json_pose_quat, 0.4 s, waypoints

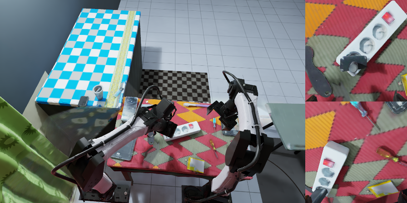R 324 -259 154, 1 18 -98, -71 -69 -13, 92. L 275 -19 149, 31 -33 -89, -44 -88 17, 79. Camera -104 24 937, 55 3 -83, 7 -100 1
{"right": {"position": [0.324, -0.259, 0.154], "rotation": [0.083, -0.919, 0.384, 0.030], "gripper": 0.092}, "left": {"position": [0.275, -0.019, 0.149], "rotation": [0.130, 0.951, -0.203, 0.192], "gripper": 0.079}}

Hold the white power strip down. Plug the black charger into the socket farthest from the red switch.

{"right": {"position": [0.324, -0.258, 0.154], "rotation": [0.083, -0.919, 0.383, 0.030]}, "left": {"position": [0.276, -0.018, 0.162], "rotation": [0.137, 0.948, -0.200, 0.208], "gripper": 0.080}}
